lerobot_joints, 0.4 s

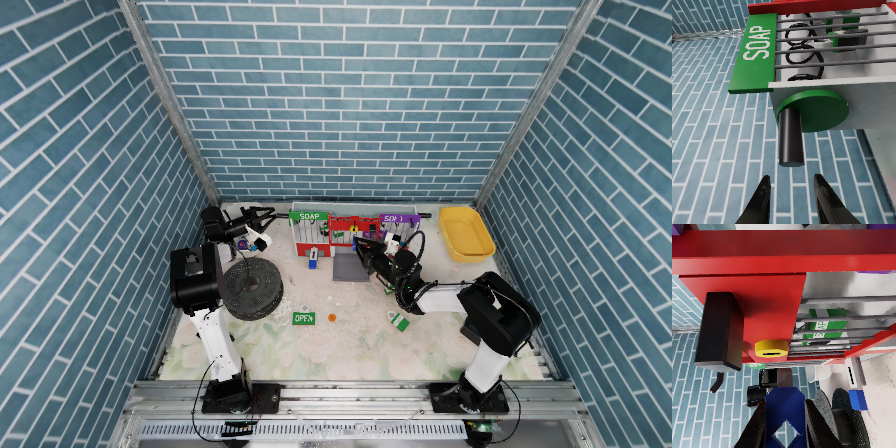R joints 34 102 41 59 -7 90, 390 -16 184, 75 66 -5, -4 -3 -100, 27. L joints 15 122 70 54 76 89, 497 264 202, 47 -88 1, 4 1 -100, 32. Camera -126 60 893, 64 -1 -77, 0 -100 1
{"right_j1.pos": 33.8, "right_j2.pos": 101.7, "right_j3.pos": 40.5, "right_j4.pos": 58.5, "right_j5.pos": -7.0, "right_j6.pos": 89.8, "right_grip.pos": 29, "left_j1.pos": 14.9, "left_j2.pos": 121.6, "left_j3.pos": 70.3, "left_j4.pos": 54.1, "left_j5.pos": 76.3, "left_j6.pos": 89.5, "left_grip.pos": 34}

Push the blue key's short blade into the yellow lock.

{"right_j1.pos": 32.6, "right_j2.pos": 103.8, "right_j3.pos": 42.8, "right_j4.pos": 60.9, "right_j5.pos": -9.0, "right_j6.pos": 89.9, "right_grip.pos": 0, "left_j1.pos": 14.9, "left_j2.pos": 121.6, "left_j3.pos": 70.3, "left_j4.pos": 54.1, "left_j5.pos": 76.3, "left_j6.pos": 89.5, "left_grip.pos": 34}
